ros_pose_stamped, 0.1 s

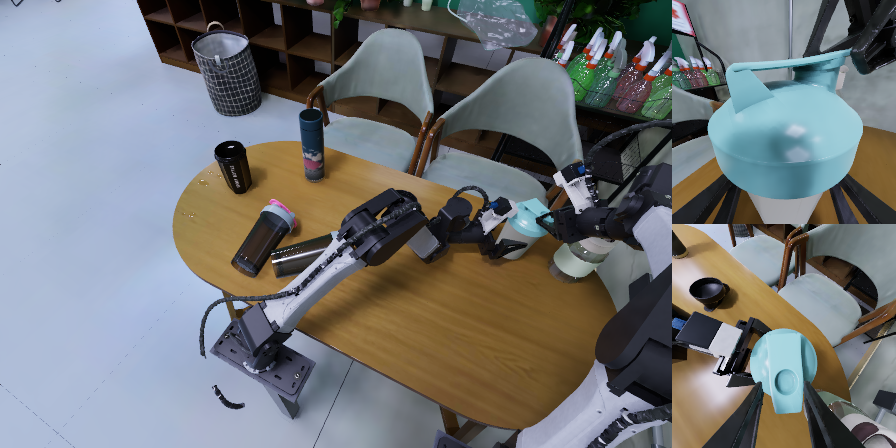R 500 -206 173, 52 48 -70, 71 -70 4, 43. L 522 -170 79, 47 -88 0, -88 -47 -2, 80. Camera -119 3 714, 56 28 -78, 46 -89 0
right_pose: {position: {x: 0.4999, y: -0.2058, z: 0.1733}, orientation: {x: -0.849, y: -0.363, z: -0.362, w: 0.130}}
right_gripper: {position: 0.0432}
left_pose: {position: {x: 0.5217, y: -0.1699, z: 0.0789}, orientation: {x: 0.603, y: -0.368, z: 0.611, w: 0.358}}
left_gripper: {position: 0.0795}

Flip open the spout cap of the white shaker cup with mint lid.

right_pose: {position: {x: 0.5008, y: -0.2056, z: 0.1762}, orientation: {x: -0.847, y: -0.364, z: -0.366, w: 0.129}}
right_gripper: {position: 0.0381}
left_pose: {position: {x: 0.5197, y: -0.1691, z: 0.0731}, orientation: {x: 0.622, y: -0.370, z: 0.591, w: 0.358}}
left_gripper: {position: 0.0463}
